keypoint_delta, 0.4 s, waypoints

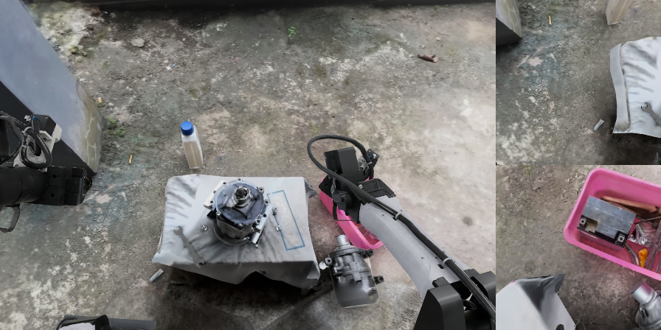R 262 737 347, 24 83 51, 78 15 -61, 5. L -344 536 257, 2 87 49, 100 2 -7, 92. Camera 1085, 2 87 49, 100 -2 0

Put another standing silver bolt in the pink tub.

R608618537505519461492516463 L500500500
